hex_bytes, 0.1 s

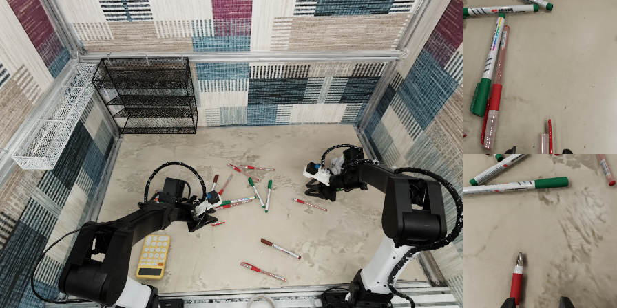R 276 813 488, -68 70 21, 30 2 95, 31. L -77 814 386, 71 67 22, 29 1 -96, 31. Camera 880, -1 78 63, 100 1 0

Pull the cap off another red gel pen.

85E85C8758377FB7E3AC582A7B27E87EB7F880DAA5
